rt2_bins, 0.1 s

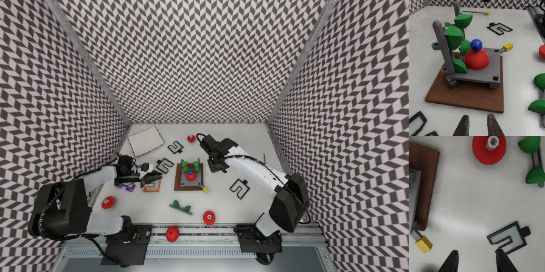R 273 -126 157, 23 -7 -97, 29 -95 14, 36. L 241 186 120, 16 -92 -35, -99 -17 0, 17. Camera -45 -55 799, 63 1 -77, 0 -100 -1

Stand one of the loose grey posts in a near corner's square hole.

0 138 123 125 124 129 134 155 128 128 128 128 128 128 207
